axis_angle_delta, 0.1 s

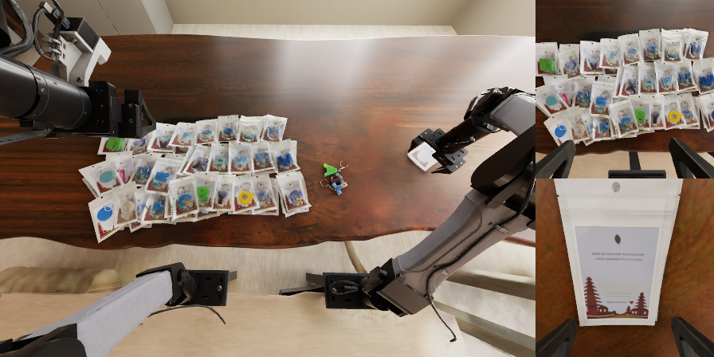R 381 -488 25, 6 -2 -100, -82 -57 -4, 92. L 273 277 310, 47 1 -88, 0 -100 0, 92. Camera 53 21 567, 42 1 -91, 2 -100 0

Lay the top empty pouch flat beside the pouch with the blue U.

right position: 0.6 -0.1 -0.7; rotation: -0.56 -0.83 -0.02 2.1
